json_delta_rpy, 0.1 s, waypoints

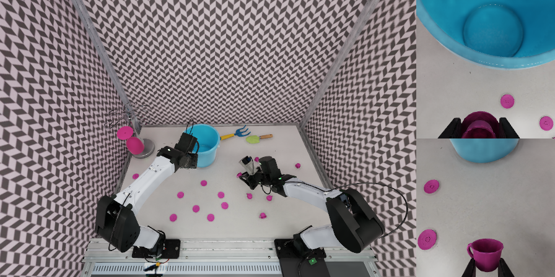R 303 -94 89, 43 60 -68, 72 -68 -15, 21. L 335 171 191, 49 -6 -87, -12 -99 1, 35. Camera -102 65 887, 64 2 -77, 0 -100 -2

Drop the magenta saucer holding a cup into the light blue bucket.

{"right": {"position": {"x": -8.9, "y": 21.5, "z": 21.0}, "rotation": {"roll": 8.2, "pitch": -3.0, "yaw": -0.8}, "grip": 0.16}, "left": {"position": {"x": 22.3, "y": -11.2, "z": 24.5}, "rotation": {"roll": 1.1, "pitch": 4.5, "yaw": -3.5}, "grip": 0.30}}
